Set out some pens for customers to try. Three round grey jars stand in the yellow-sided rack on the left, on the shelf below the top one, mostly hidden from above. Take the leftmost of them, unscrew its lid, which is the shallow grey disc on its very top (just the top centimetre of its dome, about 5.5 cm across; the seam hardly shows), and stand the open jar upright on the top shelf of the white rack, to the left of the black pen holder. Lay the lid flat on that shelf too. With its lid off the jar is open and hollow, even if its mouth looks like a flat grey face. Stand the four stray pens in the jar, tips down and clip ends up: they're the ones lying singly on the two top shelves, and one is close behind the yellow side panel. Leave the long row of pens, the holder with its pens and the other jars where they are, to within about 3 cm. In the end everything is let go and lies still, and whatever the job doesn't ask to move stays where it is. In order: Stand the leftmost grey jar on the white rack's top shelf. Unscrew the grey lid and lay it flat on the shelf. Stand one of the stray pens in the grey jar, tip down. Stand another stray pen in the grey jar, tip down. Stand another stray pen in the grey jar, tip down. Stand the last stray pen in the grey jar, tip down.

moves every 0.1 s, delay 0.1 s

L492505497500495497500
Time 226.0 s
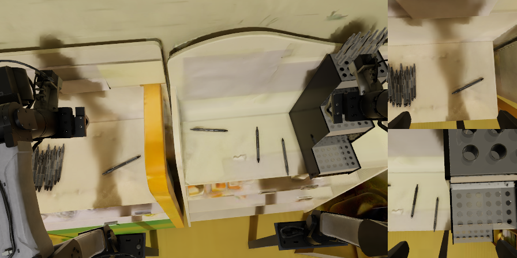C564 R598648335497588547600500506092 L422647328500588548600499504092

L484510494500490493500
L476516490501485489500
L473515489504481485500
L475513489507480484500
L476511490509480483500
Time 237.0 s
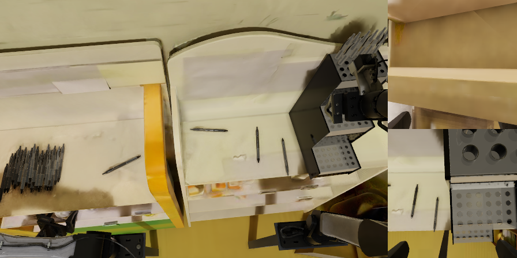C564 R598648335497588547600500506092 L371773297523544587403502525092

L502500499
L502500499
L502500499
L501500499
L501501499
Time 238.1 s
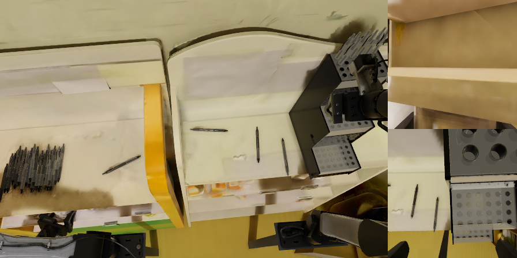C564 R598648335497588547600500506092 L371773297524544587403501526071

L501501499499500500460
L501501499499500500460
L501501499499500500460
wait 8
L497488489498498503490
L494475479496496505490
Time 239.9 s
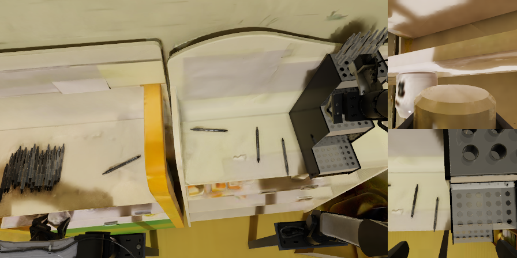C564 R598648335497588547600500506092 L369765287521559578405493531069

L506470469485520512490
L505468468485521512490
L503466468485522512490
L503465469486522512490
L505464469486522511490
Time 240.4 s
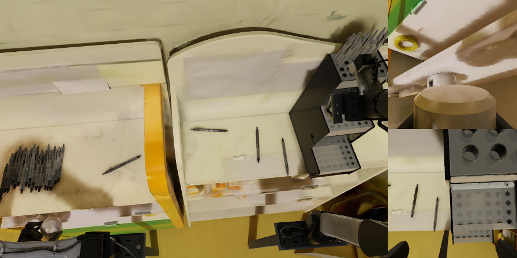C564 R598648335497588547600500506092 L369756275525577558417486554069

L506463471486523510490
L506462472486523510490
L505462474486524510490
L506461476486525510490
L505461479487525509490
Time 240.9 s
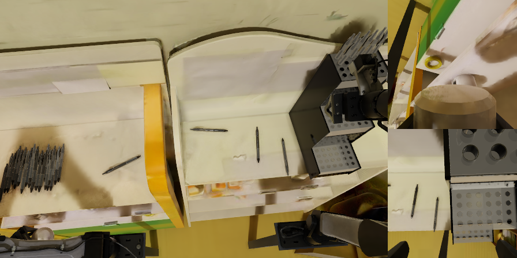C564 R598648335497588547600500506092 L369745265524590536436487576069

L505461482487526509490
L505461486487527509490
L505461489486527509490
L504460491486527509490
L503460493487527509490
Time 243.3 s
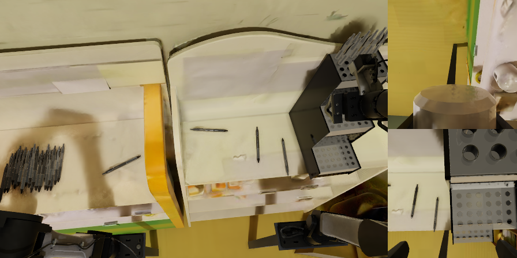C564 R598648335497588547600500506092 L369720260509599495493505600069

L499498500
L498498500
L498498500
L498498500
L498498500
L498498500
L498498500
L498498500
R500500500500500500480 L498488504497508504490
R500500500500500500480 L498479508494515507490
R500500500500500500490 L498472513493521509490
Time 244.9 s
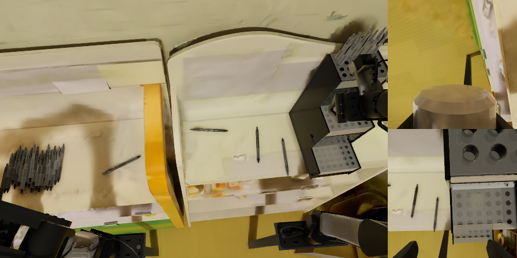C564 R598648335497588547600500506073 L370706268491598485526517595069

L499473523493524511490
L499473525493523511490
L499473526494523512490
L499472527495523513490
L499470530496523514490
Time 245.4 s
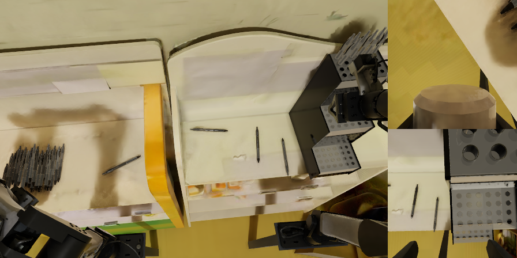C564 R598648335497588547600500506073 L373697278474595484553528580069

L499469532497523514490
L500469533498523514490
L500467535499523514490
L502466536500523515490
L504465538500523515490
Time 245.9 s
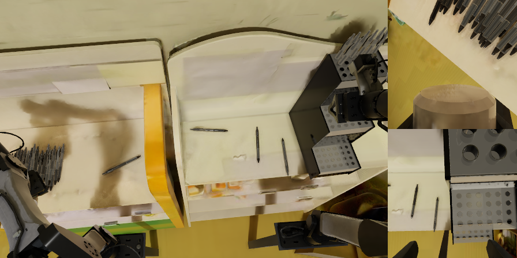C564 R598648335497588547600500506073 L378688290458590491572539557069

L506465538501523515490
L507464539502522515490
L502472528502515512490
L503471528503514512490
L506470531503516513490
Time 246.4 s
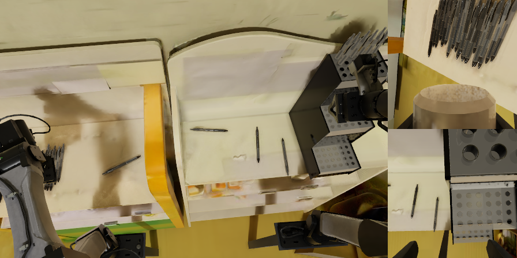C564 R598648335497588547600500506073 L385680302447585505581549532069

L504472528504513512490
L507469531506515512490
L509466532506516513490
L506469530506513512490
L510466533507514512490
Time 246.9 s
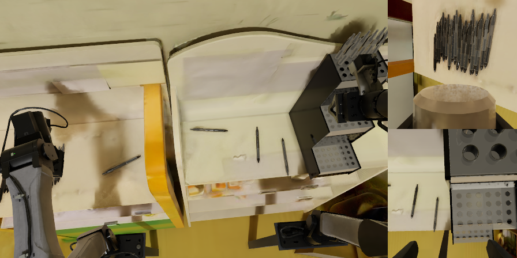C564 R598648335497588547600500506073 L391674309442580516581557512069

L513465534508515513490
L511468531508513512490
L514465533509514512490
L515462534510514512490
L514463534510513511490
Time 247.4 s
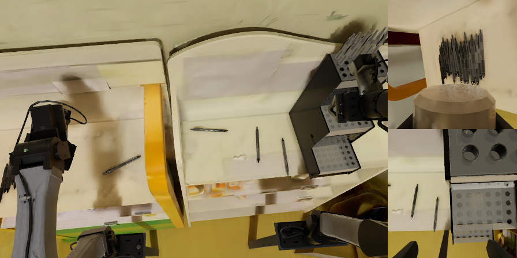C564 R598648335497588547600500506073 L399667317439574528576565494069

L518463534511514511490
L521462535511514512490
L520464534511513511490
L522461535513513510490
L524461535513513511490
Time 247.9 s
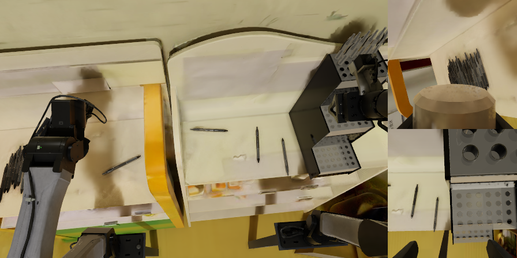C564 R598648335497588547600500506073 L409660324440568543565572477069

L525463534512513510490
L528462534512513509490
L530463534512513509490
L531465533512512509490
L534467532511512509490
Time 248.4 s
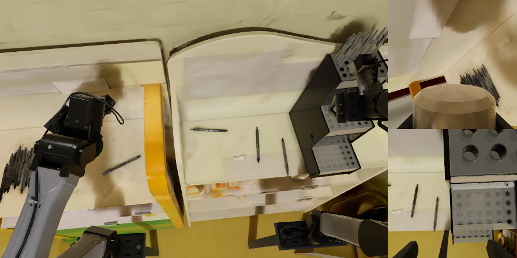C564 R598648335497588547600500506073 L421652330444560557550580466069

L536467531511513509490
L537467530511512508490
L539467529511512507490
L541468528511512507490
L542470526511512507490
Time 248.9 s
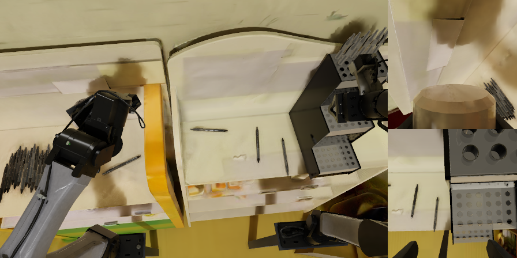C564 R598648335497588547600500506073 L435646335451553569531585457069

L544472524511512507490
L546472522511512507490
L548473522510512506490
L549475520510511506490
L550477518509511506490
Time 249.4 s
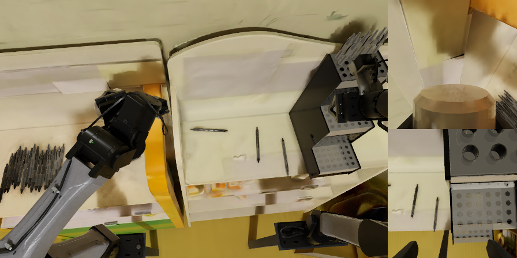C564 R598648335497588547600500506073 L452642338461547579510588453069

L550480516509511506490
L551483514508511506490
L552485513508510506490
L553486512507510506490
R493502500500499501500 L553490511507510506490
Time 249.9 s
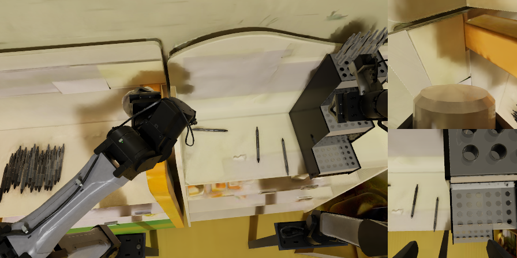C564 R598648335497588547600500506073 L470641339470543585487587452069

R487505500499498501500 L552493509506510506490
R481507499499498502500 L552496508506510506490
R477510500498498503500 L553499507506509506490
R475511500499499503500 L552501505505509507490
R474511501499499504500 L552503504505509507490
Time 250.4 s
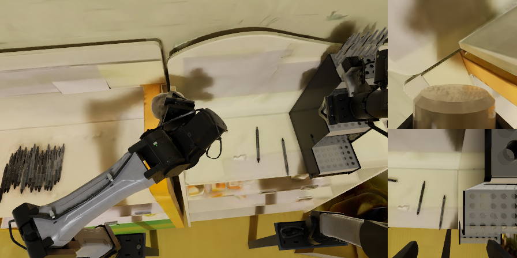C564 R591651335493590544599502512073 L487645338479542588465581453069

R475512502499500503500 L550506503504509507490
R476511502499501503500 L549509502504508507490
R476512503499502503500 L548511502504508507490
R477514503498503503500 L548514501504508507490
R478516504497503502500 L546517500503508507490
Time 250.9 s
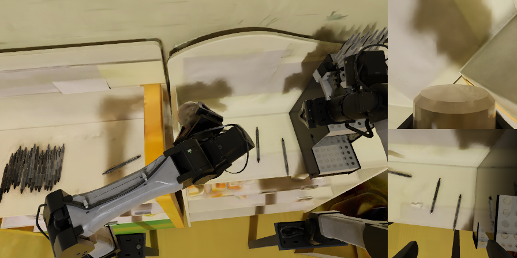C564 R578657335486591539598508517073 L503654334485542589442569458069

R479517505497503502500 L545518499503507507490
R478519506496503501500 L544521498503507508490
R478521507495503501500 L542523498503507509490
R478521507495503501500 L540525497502507509490
R478521507496504501500 L538527497502507509490
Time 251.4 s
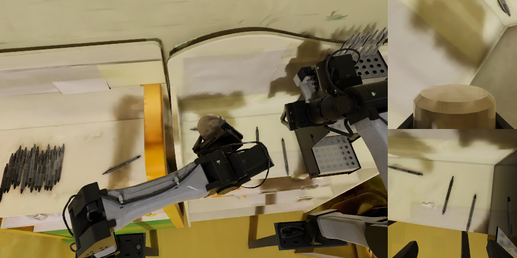C564 R569662336483592534598512518073 L514665331488544589426556462069

R478521506496504500500 L536529496502507509490
R478521506496504500500 L535530496502506509490
R478521506496504500500 L532534495502506510490
R477522506496504499500 L530538495502506511490
R477521505497503499500 L527537495502506511490
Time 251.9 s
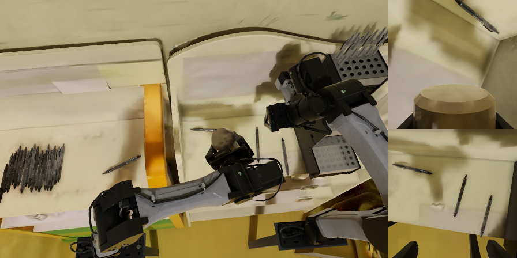C564 R559669337481594529598514517073 L523678326489546588413539469069

R477522503497503499500 L524540494502506512490
R478522501497503499500 L521543493501506513490
R479522500496503498500 L518544493501505513490
R478523498496503497500 L515547495501505514490
R478525496495502497500 L512549497501504514490
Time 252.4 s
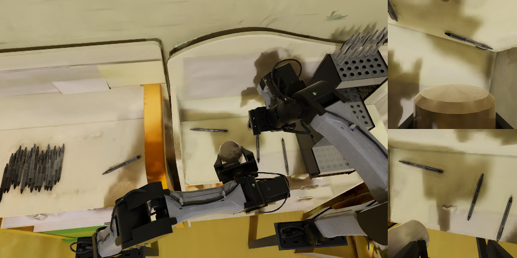C564 R549676337481595525597515517073 L528693322488547587405520475069

R481524494495502497500 L510547498501503513490
R479526491494502496500 L507549503501501512490
R477529487494501495500 L507549508502500510490
R484524489495501495500 L508536509503500506490
R486524487495502495500 L508526510503499503490
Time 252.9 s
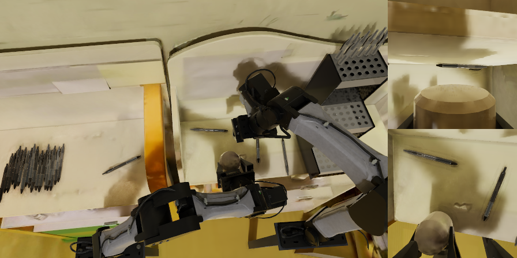C564 R538684333482597518597515519073 L528710321482548586402501478069

R489522488495502495500 L509517509504499501490
R488523487495501494500 L509516510504499500490
R492520490495501494500 L505516510504499501490
R496518491496502495500 L503514509504499501490
R498515492497502495500 L504510509504499500490
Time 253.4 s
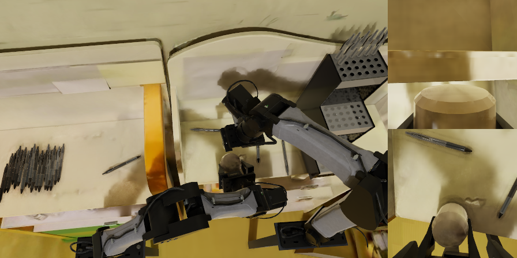C564 R532690329484598512597513520073 L530715321481548585402499479069

R497515491497502495500 L504509508504499500490
R497515491497501495500 L504509508504499500490
R499516492497502494500 L504509508504499500490
R500515492497502494500 L504509508504499500490
R500514492497501494500 L504509508504499500490
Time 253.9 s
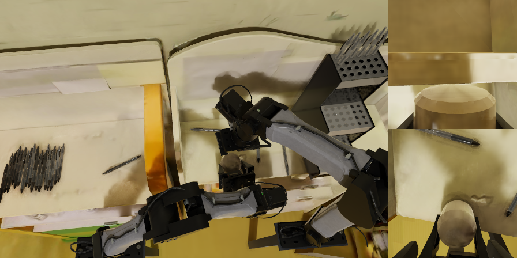C564 R529692326485598510597512520073 L530715321481548585402499479069

R500514492497501495500 L504509508504499500490
R502512494498501495500 L503508507504499500490
R503511495498502495500 L502504504503499500490
R504510496498502495500 L502500502
R505510497498501495500
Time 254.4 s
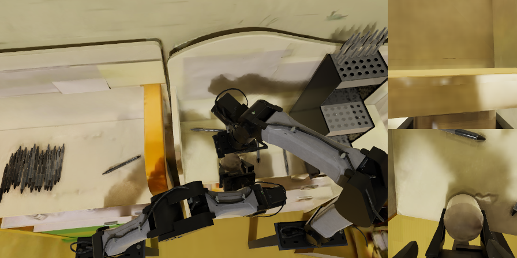C564 R528693325486599509597512520073 L530717323480546587402499478069

R506509497498501495500
R506508497499501495500
R506508497499501495500
R506508497499501495500
R505508497499501496500
R505508497498501496500
R505507497498501496500
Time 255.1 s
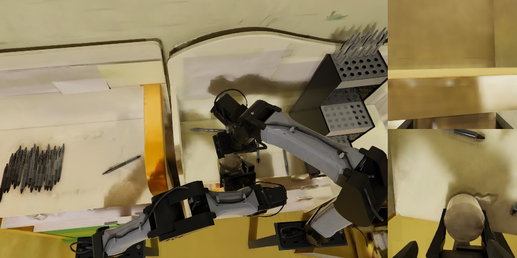C564 R528694324487599509597511520073 L531717323480545587402499478069

R504506498499501496500
R504506498499501496500
R504506498499501497500
R504505497499501497500
R504505497499501497500
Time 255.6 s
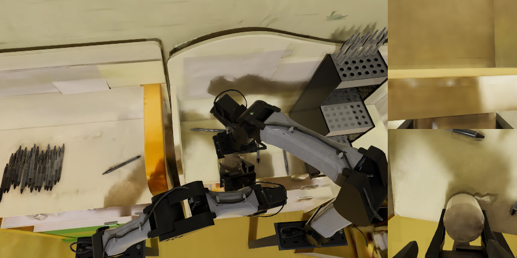C564 R528694324488599509598510520073 L531717323480545587403499478069

R504505498499501497500
R504505498499501497500
R504505497499501497500
R504505497499501497500
R504505498499501497500
R504505497499500497500
R504505497499500497500
R504505498499500497500
R504505498499500497500
R504505497499500497500
R506514495496500494500
R508522493494500492500
R508523492494500492500
R509523491494500492500
R508518492495500493500
